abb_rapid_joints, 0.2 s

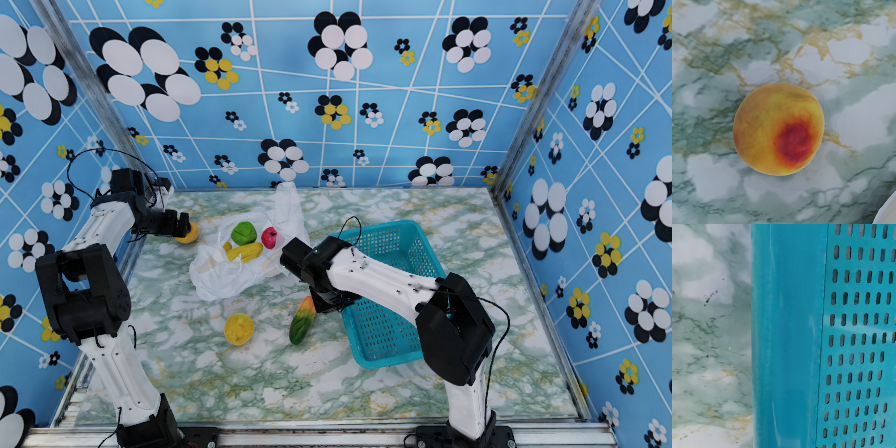R joints 50 111 91 -69 19 34, 279 -56 116, 26 -19 -95, 24 -94 26, 13. L joints 15 118 97 -40 10 17, 499 408 118, 49 -4 -87, -8 -100 0, 94. Camera -117 -46 879, 63 1 -77, 0 -100 -1
T_ROB_R: MoveAbsJ [50.3,110.7,91.2,-69.4,18.9,33.7], vmax, fine, tool0;
T_ROB_R: g_MoveTo 13.2;
T_ROB_L: MoveAbsJ [15.4,117.9,97.0,-40.5,9.7,17.0], vmax, fine, tool0;
T_ROB_L: g_MoveTo 93.6;

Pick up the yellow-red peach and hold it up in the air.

T_ROB_R: MoveAbsJ [48.1,110.3,90.4,-68.0,18.8,31.1], vmax, fine, tool0;
T_ROB_R: g_MoveTo 0.0;
T_ROB_L: MoveAbsJ [15.2,119.5,97.1,-38.9,9.6,16.8], vmax, fine, tool0;
